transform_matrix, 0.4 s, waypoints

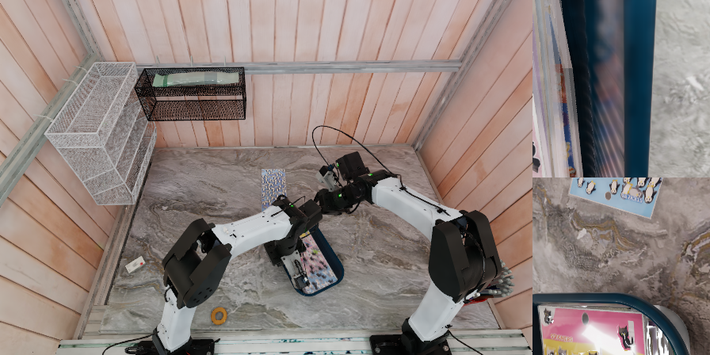R 363 -89 129, 18 57 -80, 25 -81 -53, 30. L 229 15 67, -1 2 -100, -41 91 2, 27. Camera -108 68 874, 63 -1 -78, -2 -100 -1
right matrix: 0.952 0.247 0.180 0.363 0.102 -0.813 0.574 -0.089 0.288 -0.528 -0.799 0.129; gripper: 0.030
left matrix: -0.913 -0.408 -0.006 0.229 -0.408 0.913 0.019 0.015 -0.003 0.019 -1.000 0.067; gripper: 0.027

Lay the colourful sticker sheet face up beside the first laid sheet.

right matrix: 0.912 0.361 0.196 0.286 0.250 -0.866 0.433 -0.113 0.326 -0.346 -0.880 0.114
left matrix: -0.913 -0.408 -0.004 0.230 -0.408 0.913 0.017 0.015 -0.003 0.018 -1.000 0.067; gripper: 0.026
